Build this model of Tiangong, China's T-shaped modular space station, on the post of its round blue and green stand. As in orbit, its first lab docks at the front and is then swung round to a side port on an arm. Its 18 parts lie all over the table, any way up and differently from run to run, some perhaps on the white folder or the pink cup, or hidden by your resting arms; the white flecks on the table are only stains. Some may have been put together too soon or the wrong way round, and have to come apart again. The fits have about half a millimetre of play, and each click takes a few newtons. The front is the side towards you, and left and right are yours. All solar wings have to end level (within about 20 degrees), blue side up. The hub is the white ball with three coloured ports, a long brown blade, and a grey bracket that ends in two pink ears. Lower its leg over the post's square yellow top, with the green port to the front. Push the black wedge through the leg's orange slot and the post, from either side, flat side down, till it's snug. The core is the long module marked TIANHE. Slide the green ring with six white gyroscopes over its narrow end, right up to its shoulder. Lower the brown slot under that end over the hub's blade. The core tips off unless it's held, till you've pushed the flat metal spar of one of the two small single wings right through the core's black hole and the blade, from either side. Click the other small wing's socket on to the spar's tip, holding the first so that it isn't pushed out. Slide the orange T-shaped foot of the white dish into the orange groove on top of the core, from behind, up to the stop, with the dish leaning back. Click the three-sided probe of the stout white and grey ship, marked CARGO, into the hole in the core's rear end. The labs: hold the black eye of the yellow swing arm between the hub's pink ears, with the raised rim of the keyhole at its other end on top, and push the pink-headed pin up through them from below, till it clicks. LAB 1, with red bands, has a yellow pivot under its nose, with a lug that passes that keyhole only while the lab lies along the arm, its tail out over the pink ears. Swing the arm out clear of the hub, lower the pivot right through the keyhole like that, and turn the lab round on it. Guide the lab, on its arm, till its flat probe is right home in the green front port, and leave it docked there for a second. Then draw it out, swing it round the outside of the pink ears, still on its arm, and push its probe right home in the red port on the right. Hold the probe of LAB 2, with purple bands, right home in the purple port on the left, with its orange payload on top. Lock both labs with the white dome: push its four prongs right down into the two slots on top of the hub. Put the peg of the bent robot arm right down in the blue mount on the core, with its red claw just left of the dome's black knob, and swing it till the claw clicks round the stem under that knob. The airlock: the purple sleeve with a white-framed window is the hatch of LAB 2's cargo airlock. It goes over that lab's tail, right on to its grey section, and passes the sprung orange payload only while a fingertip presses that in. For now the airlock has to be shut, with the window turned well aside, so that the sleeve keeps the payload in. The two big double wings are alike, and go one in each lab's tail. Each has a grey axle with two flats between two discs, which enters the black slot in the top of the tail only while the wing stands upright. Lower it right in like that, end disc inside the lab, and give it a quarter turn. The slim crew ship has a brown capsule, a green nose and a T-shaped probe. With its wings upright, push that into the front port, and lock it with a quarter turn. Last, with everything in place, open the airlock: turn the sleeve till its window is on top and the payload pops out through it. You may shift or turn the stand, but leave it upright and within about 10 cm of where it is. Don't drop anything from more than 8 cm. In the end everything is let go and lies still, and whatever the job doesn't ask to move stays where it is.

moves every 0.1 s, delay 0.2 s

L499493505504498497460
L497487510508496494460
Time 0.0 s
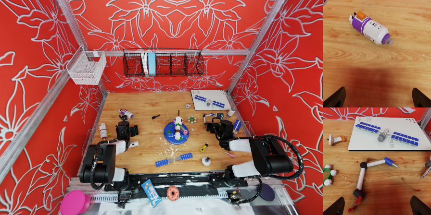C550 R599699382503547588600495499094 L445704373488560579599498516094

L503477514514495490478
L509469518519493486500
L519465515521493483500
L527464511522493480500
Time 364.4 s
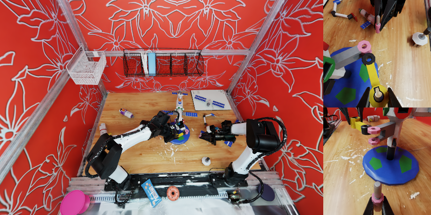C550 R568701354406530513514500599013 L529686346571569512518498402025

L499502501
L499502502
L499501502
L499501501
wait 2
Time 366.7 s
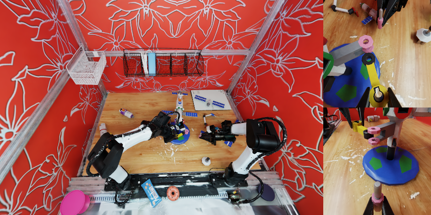C550 R568701354406530513514500599013 L528688347568572513520499402025

L505494502
L504494503
L503495502
L502496502
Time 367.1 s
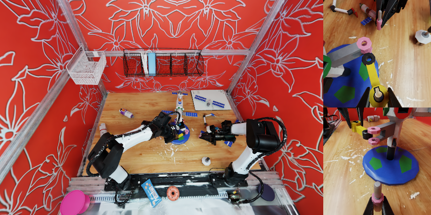C550 R568701354406530513514500599013 L529688346569571513521498402025

L502496502
L502496502
L502496502
L502496502
L502497502
L502497502
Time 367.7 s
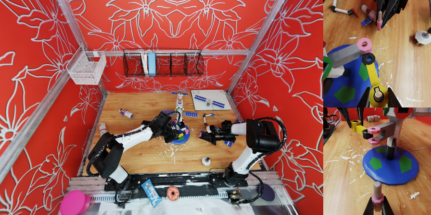C550 R568701354406530513514500599013 L529687346569571513521498402025

L502497502
L502497502
L502497502
L502497502
L502497501
L502497501
L502497501
L502498501
L502497501
L502497501
L500498502
L498499502501499499490
L497499501
L496500501500499500490
L495498501501500499490
L495496501501501498490
L496496500
L496496499
L496496499
L496496499
L496496499
L496496499
L496496499
L496498498
L497499497
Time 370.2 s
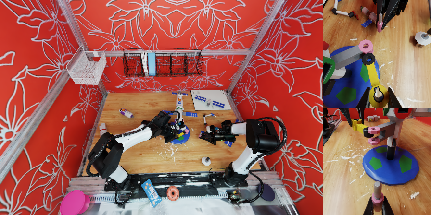C550 R568701354406530513514500599013 L529687347570570513520498402025

L497500496
L498500497
L498505496
L498510497498500502490
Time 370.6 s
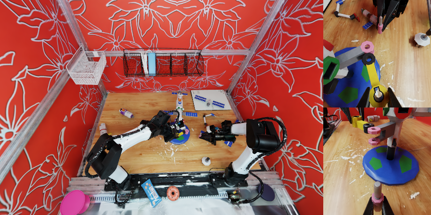C550 R568701354406530513514499599013 L529684347571569514520500402025

L498512497498500503490
L498511497497500503490
L498510497497500503490
L498510497497500503490
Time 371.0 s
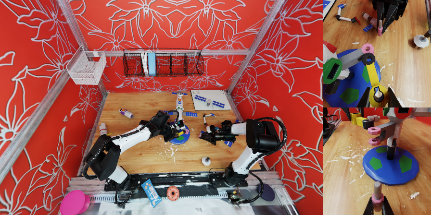C550 R568701354406530513514499599013 L529684347572568515519500402025

L498510497497500503490
L498509497498500503490
L498508497498500503490
L498506498
L497504499
L497503499
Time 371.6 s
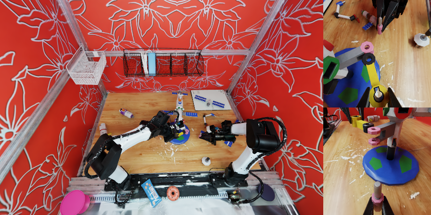C550 R568701354406530513514499599013 L529685347572568514519499402025

L498502499
L498502499
L498503497499500502490
L499504495498501502490
L500503495
L500502496
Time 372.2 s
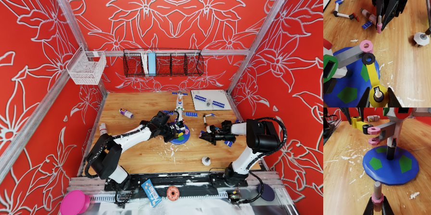C550 R568701354406530513514499599013 L529686347571569513519499402025

L500501497
L501501498
L501501498
L501501498
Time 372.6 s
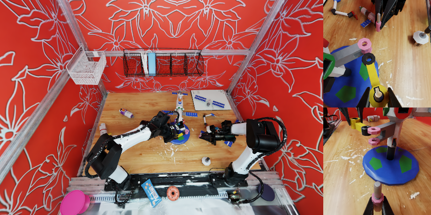C550 R568701354406530513514499599013 L529686346570570512519498402025

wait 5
L500499501
L501499503
L501499502
L501498503
L502496503
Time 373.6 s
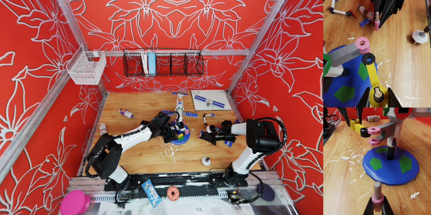C550 R568701354406530513514499599013 L529687346570571511518497402025

L503495503502499499490
L503495503
L504495504
L504495505502498498490
L504495505502498498490
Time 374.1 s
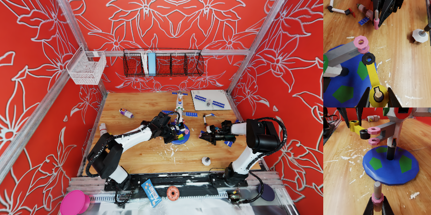C550 R568701354406530513514499599013 L529688345569571511518497402025

L504494505502498498490
L505494505502498498490
L505494506502497498490
L506494506502497497490
